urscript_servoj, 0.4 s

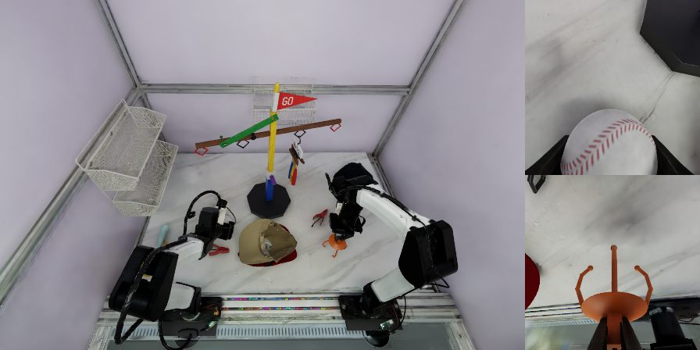R joints 17 90 69 -82 -8 27, 202 -216 118, -25 6 -97, -18 -98 -1, 12. L joints -13 77 21 12 2 2, 310 221 36, 68 -21 -70, -29 -96 0, 72. Camera -130 74 885, 64 -2 -77, -1 -100 1
servoj([0.3014, 1.5658, 1.2088, -1.4275, -0.1333, 0.4735]) # right
rq_move(223) # right
servoj([-0.2245, 1.3524, 0.3682, 0.2102, 0.0303, 0.0424]) # left
rq_move(58) # left

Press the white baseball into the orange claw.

servoj([0.4612, 1.5251, 1.1441, -1.3466, -0.2127, 0.8540]) # right
rq_move(255) # right
servoj([-0.2204, 1.3540, 0.3783, 0.1819, 0.0066, 0.0219]) # left
rq_move(88) # left
